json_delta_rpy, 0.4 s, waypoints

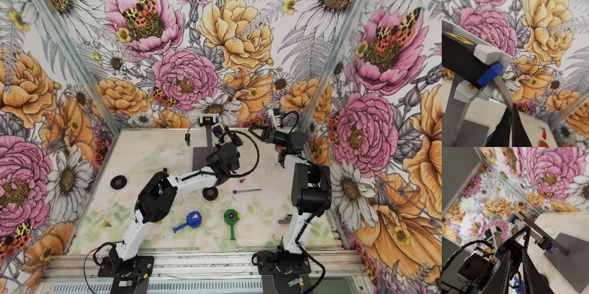R 438 -195 305, 30 95 12, 62 -10 -78, 20. L 471 -92 279, 99 9 10, 3 -88 48, 5. Camera -140 -58 887, 64 -1 -77, -1 -100 0

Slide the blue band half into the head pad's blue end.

{"right": {"position": {"x": -0.2, "y": 0.1, "z": 0.1}}, "left": {"position": {"x": 1.6, "y": 21.7, "z": 19.5}, "rotation": {"roll": -8.5, "pitch": -0.4, "yaw": 2.5}, "grip": 0.00}}
